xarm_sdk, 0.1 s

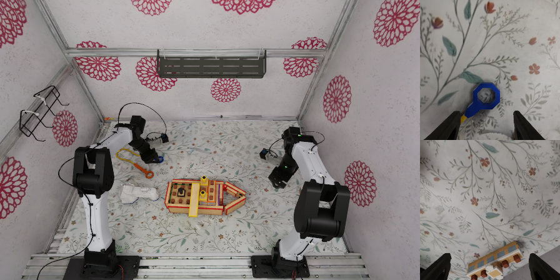R 301 -347 117, 5 -1 -100, 74 -67 5, 91. L 463 213 42, 15 -31 -94, -90 -44 0, 61. Camera -130 -65 890, 63 1 -77, 0 -100 -1
right.set_servo_cartesian([300.7, -347.4, 116.9, 177.3, -1.6, 48.3])
right.set_gripper_position(839)
left.set_servo_cartesian([462.9, 212.6, 42.3, 179.9, -20.0, -64.1])
left.set_gripper_position(562)

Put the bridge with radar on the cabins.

right.set_servo_cartesian([285.5, -379.1, 105.1, 178.2, -1.0, 61.1])
right.set_gripper_position(850)
left.set_servo_cartesian([463.0, 212.5, 42.5, 179.9, -20.1, -64.1])
left.set_gripper_position(561)
